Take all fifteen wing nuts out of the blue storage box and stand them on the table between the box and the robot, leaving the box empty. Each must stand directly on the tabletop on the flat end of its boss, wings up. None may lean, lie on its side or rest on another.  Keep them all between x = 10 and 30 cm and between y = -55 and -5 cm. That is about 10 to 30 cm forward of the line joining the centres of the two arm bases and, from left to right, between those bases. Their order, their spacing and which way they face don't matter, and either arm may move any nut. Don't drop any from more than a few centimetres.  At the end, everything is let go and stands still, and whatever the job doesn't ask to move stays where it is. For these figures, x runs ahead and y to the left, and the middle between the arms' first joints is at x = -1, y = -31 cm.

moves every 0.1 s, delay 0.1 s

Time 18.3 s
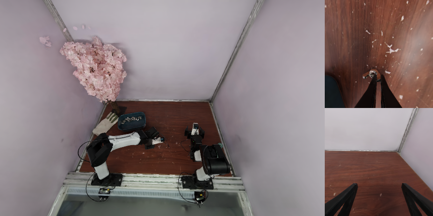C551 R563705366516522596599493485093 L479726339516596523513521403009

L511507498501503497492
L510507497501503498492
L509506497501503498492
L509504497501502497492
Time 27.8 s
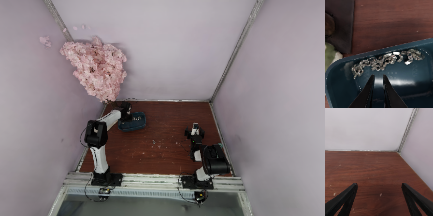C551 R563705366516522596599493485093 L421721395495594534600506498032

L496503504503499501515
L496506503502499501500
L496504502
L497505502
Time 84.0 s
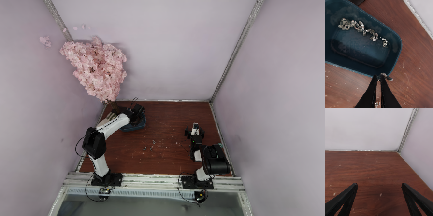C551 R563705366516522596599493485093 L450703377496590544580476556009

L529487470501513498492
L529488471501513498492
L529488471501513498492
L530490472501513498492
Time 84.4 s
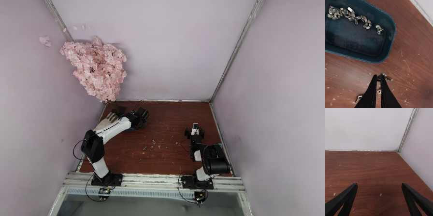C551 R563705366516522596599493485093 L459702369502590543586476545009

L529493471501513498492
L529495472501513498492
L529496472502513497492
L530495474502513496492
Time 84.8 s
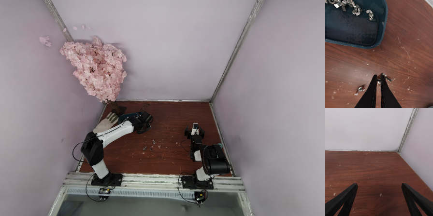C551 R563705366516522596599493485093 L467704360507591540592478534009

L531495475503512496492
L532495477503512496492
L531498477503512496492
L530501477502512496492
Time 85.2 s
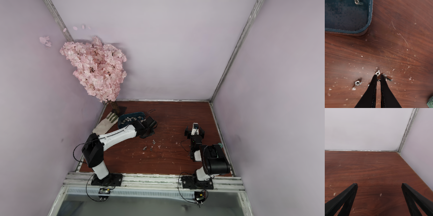C551 R563705366516522596599493485093 L476706352512591539595478522009

L530504477502512496492
L530505477502512496492
L531508477502512496492
L531511477501512496492
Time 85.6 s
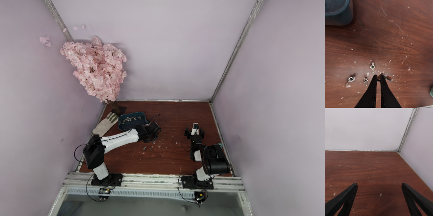C551 R563705366516522596599493485093 L483709344518591537597476510009

L531514477501512497492
L531517477501512498492
L530518477501512498492
L530517477500512497492
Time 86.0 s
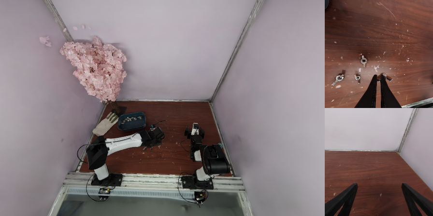C551 R563705366516522596599493485093 L491714337523591534597476499009

L529517479500511497492
L529517479500511497492
L525519482501509497492
L520520485501508497492
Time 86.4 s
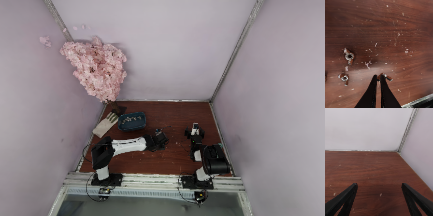C551 R563705366516522596599493485093 L499720331527591531596475489009

L514514490501505498492
L511513494501504497492
L509511495501503497492
L508512495501502497492
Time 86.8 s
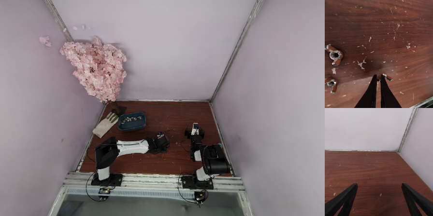C551 R563705366516522596599493485093 L500725329529591530596475486009

L507511495
L507510495
L507508496
L506506496
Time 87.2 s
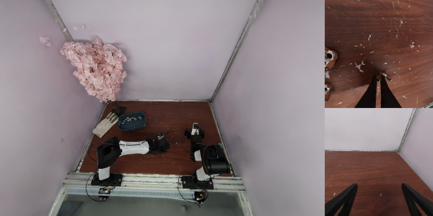C551 R563705366516522596599493485093 L501729329529591530596474486009

L506507496
L505508495
L505507495
L504505495
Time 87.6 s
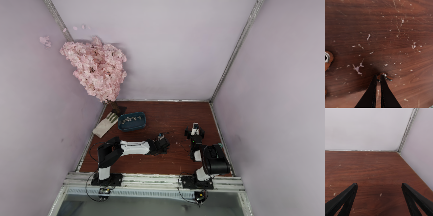C551 R563705366516522596599493485093 L502730329530590531595473486009

L503504494
L502505494
L502504494
L501504494
L501504494
L501504494
L501505493
L501505494
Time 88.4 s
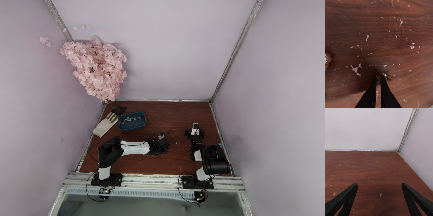C551 R563705366516522596599493485093 L502730329531590531595472485009

L501504494
L500504494
L500504494
L500504494
L500504494
L499504495
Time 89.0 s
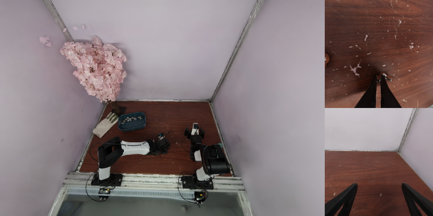C551 R563705366516522596599493485093 L503730329532590531595472485009

L499504496
L498504497
L498504497
L498504497
L498504497
L498504497
L498504497
L498504497499501502514
L498504497499501502511
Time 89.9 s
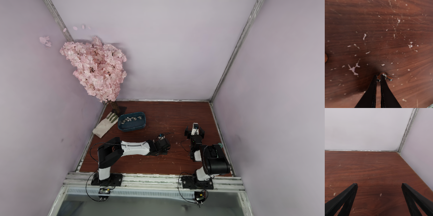C551 R563705366516522596599493485093 L503730329532589531595472484010

L497504497499501502509
L498501499
L498501500
L498501500
L498501500
L498501500
L496494498
L494488497
L489478497500501502500
L485469498501502503500
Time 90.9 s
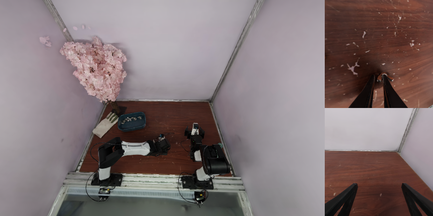C551 R563705366516522596599493485093 L502731328531590530595473484019

L478464504504503505500
L477460513507505504500
L475460522510506505500
L471462527511506507500
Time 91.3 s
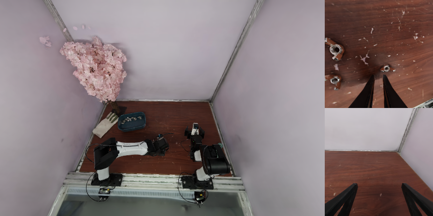C551 R563705366516522596599493485093 L496725326525593528595481477019

L468465531512506508500
L467465531512506509500
L469464531512507509500
L468465531511507509500
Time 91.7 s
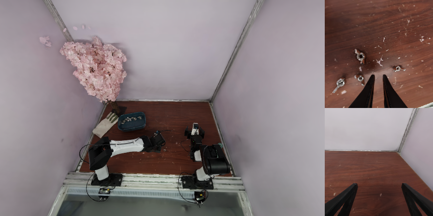C551 R563705366516522596599493485093 L487721332517593532595493468019

L469464532511507510500
L470462532511508509500
L471460533511508509500
L472458533511508509500
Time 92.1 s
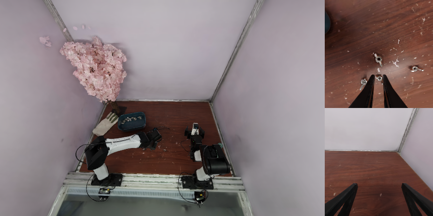C551 R563705366516522596599493485093 L477718338508594533591507460019

L471459534511508509500
L470460533511508509500
L469462533510509510500
L469462533509509510500
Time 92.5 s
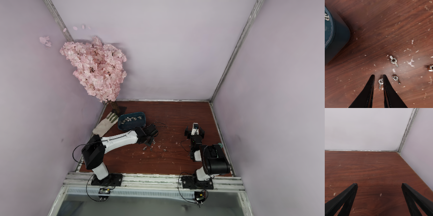C551 R563705366516522596599493485093 L468714345500594535585518452019

L469462533509509510500
L468463532508509511500
L467464532508509511500
L467463532507509511500
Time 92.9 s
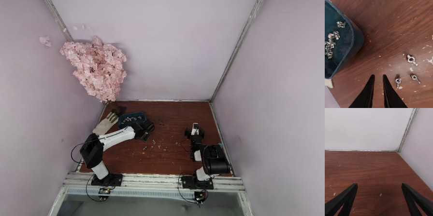C551 R563705366516522596599493485093 L459710352492593536577529443019

L466466532506509512500
L466468531506509512500
L466471531505509513500
L465475530503509514500
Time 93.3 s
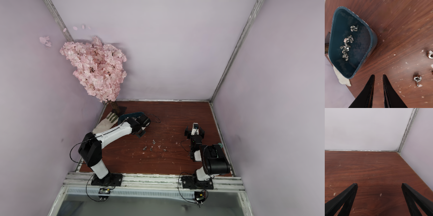C551 R563705366516522596599493485093 L450706359484592537567537436019

L465477531502509514500
L464479530501509515500
L463480529500509515500
L463480529500509515500
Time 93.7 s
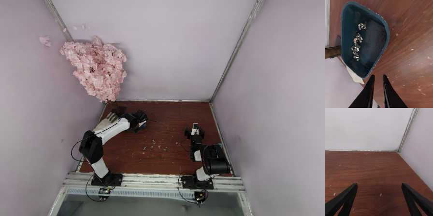C551 R563705366516522596599493485093 L441705366475590535555543428019

L463481529500509514500
L463482529499509514500
L463482529498509514500
L463482530498509514500
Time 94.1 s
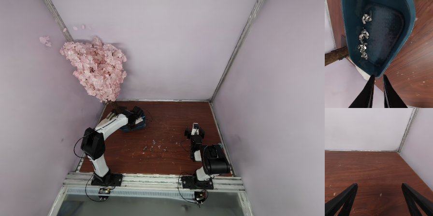C551 R563705366516522596599493485093 L431705373467589532542544421019

L462483529497509514500
L461484528496509514500
L461484527495508514500
L461485526495508514500
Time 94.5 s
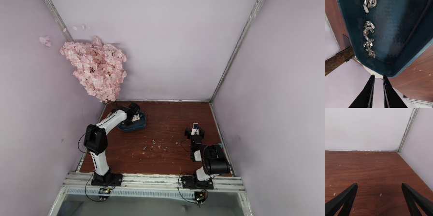C551 R563705366516522596599493485093 L421705380459587528528541413019

L461486525494508513500
L462486524494508512500
L471485519497506510500
L476490515499504508500
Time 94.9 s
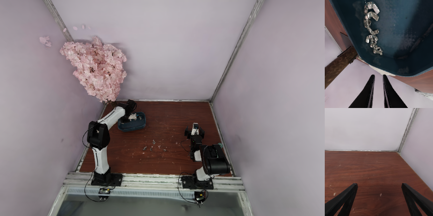C551 R563705366516522596599493485093 L412706387453585524517535408019

L481494512500503506500
L482497512501502505500
L482496512502500505500
L485494512505499504500
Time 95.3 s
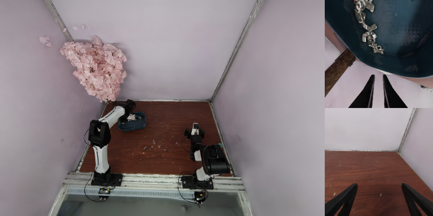C551 R563705366516522596599493485093 L410709387450584521511530405019

L488494511506498503500
L489495511506498502500
L489498509505498502500
L489500508505497502500
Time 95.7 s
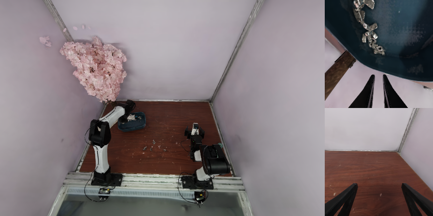C551 R563705366516522596599493485093 L409711389450584522509530405019

L488498507505497502500
L489495507506497502500
L489491508506497502500
L490490508506497502500
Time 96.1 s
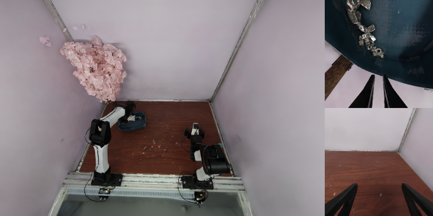C551 R563705366516522596599493485093 L409714388450584521509530405019

L490488508506497501500
L490488507506497501500
L490488507505497501500
L490488507505497502500
L490488507505497502500
L490488507505497502500
L490488507505497501500
L490488507505497502500
L491489507505497501500
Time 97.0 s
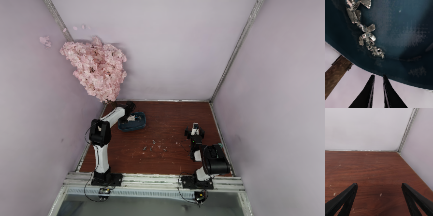C551 R563705366516522596599493485093 L408713389449583521509530405019

L493489507505498501500
L494489507505498501500
L494489507505498501500
L494489507505498501500
L494489507505498501500
L494489507505498501500
L495490506505498500500
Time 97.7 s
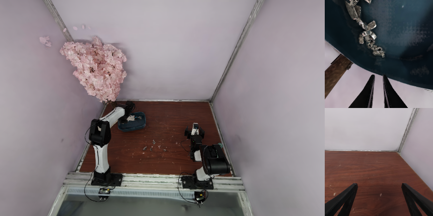C551 R563705366516522596599493485093 L407713389448583522510531405019

L497490506504499500500
L499492504504499500500
L501492503503500500500
L501493502
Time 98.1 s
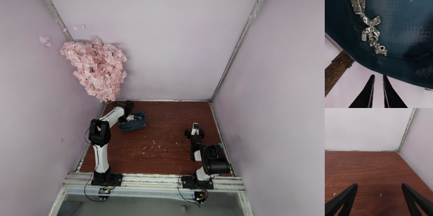C551 R563705366516522596599493485093 L406712390447582523510533406019

L501493502
L501494502
L500500502504500499500
L499507502505500499500
L498513501505499499500
L498514500505499499500
